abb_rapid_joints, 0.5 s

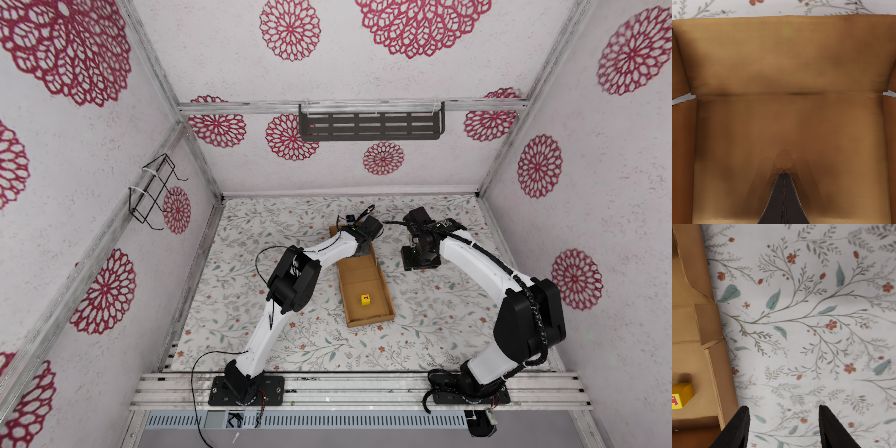R joints 22 93 76 -61 4 18, 321 -188 133, 24 1 -97, 7 -100 1, 49. L joints -40 140 113 -40 -24 -44, 462 -2 19, 52 8 -85, 13 -99 -2, 0. Camera -126 41 891, 63 1 -78, -1 -100 -2
T_ROB_R: MoveAbsJ [21.7,93.5,76.2,-60.8,3.7,17.7], vmax, fine, tool0;
T_ROB_R: g_MoveTo 48.8;
T_ROB_L: MoveAbsJ [-39.8,140.4,112.5,-40.4,-23.6,-43.7], vmax, fine, tool0;
T_ROB_L: g_MoveTo 0.0;

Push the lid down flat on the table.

T_ROB_R: g_MoveTo 49.5;
T_ROB_L: MoveAbsJ [-38.9,142.6,114.1,-38.9,-24.9,-43.2], vmax, fine, tool0;
